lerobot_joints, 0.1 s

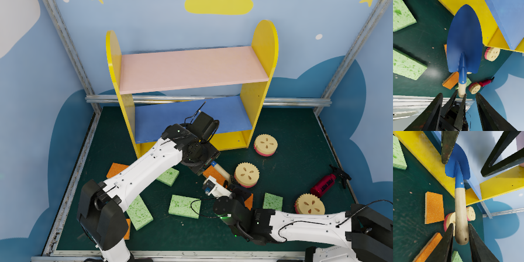R joints 70 84 39 5 60 -22, 257 -50 155, 95 5 -32, 30 -53 80, 24. L joints -41 98 93 -60 7 -82, 299 27 207, 25 -37 -90, 59 -67 44, 56. Camera -112 81 895, 62 -2 -78, 0 -100 2
{"right_j1.pos": 69.5, "right_j2.pos": 83.8, "right_j3.pos": 39.5, "right_j4.pos": 4.9, "right_j5.pos": 59.5, "right_j6.pos": -21.6, "right_grip.pos": 26, "left_j1.pos": -40.6, "left_j2.pos": 97.6, "left_j3.pos": 93.1, "left_j4.pos": -60.0, "left_j5.pos": 7.2, "left_j6.pos": -82.3, "left_grip.pos": 61}

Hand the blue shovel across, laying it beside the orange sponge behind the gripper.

{"right_j1.pos": 69.6, "right_j2.pos": 83.7, "right_j3.pos": 39.3, "right_j4.pos": 4.4, "right_j5.pos": 59.3, "right_j6.pos": -21.5, "right_grip.pos": 0, "left_j1.pos": -40.7, "left_j2.pos": 98.2, "left_j3.pos": 92.8, "left_j4.pos": -59.1, "left_j5.pos": 7.4, "left_j6.pos": -82.3, "left_grip.pos": 59}
